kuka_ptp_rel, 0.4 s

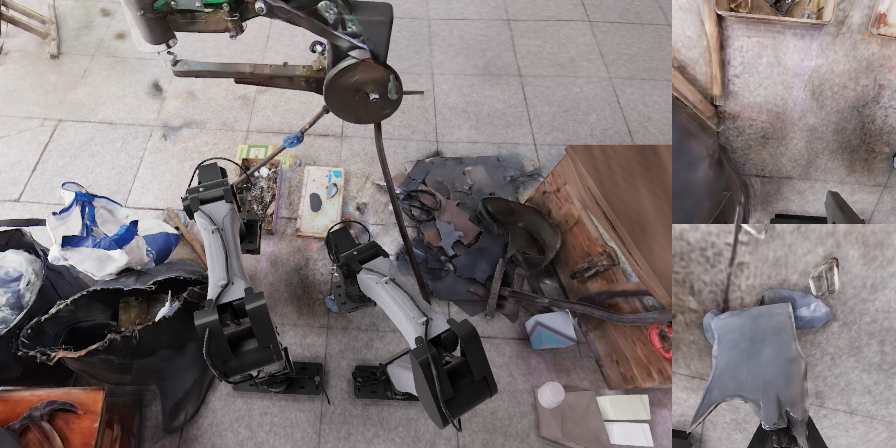R joints 30 75 47 -62 1 12, 166 -33 74, 0 -2 -100, 32 -95 1, 18. L joints 21 85 75 -76 2 16, 248 231 160, 7 0 -100, 9 -100 0, 59. Camera -96 10 965, 46 1 -89, 5 -100 1

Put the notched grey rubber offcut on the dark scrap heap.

R: PTP_REL {A1 0.04, A2 0.13, A3 0.11, A4 0.12, A5 0.05, A6 0.07}
R: GRIP(0.0)
L: GRIP(59.2)
